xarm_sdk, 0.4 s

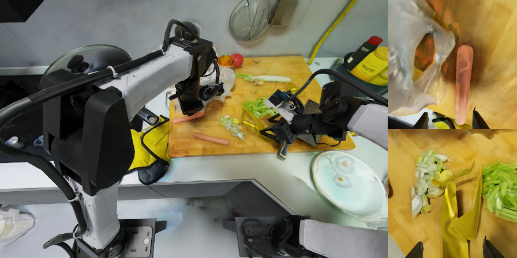R 318 -239 90, 42 48 -77, 74 -68 -1, 56. L 398 25 89, 18 3 -98, -94 -29 -18, 42. Camera 58 10 546, 48 -1 -87, -2 -100 0
right.set_servo_cartesian([318.0, -239.1, 89.6, -178.9, -39.5, 46.8])
right.set_gripper_position(520)
left.set_servo_cartesian([398.1, 25.3, 88.9, -169.3, -1.3, -72.9])
left.set_gripper_position(387)

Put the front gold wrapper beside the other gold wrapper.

right.set_servo_cartesian([310.0, -240.0, 59.3, -178.6, -39.1, 48.4])
right.set_gripper_position(510)
left.set_servo_cartesian([381.6, 33.7, 58.3, -170.9, -0.2, -72.4])
left.set_gripper_position(375)
